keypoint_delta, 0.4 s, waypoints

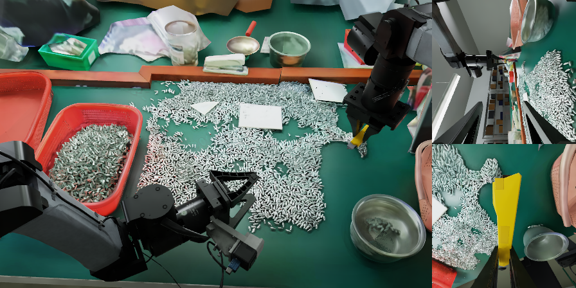R 283 542 488, -1 100 1, 73 2 -68, 18. L 52 534 356, 86 1 50, -1 100 -1, 65. Camera 687, -1 76 65, 100 1 0

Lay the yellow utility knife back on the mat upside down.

R571570543511501474493499513 L480500484500504499500494499
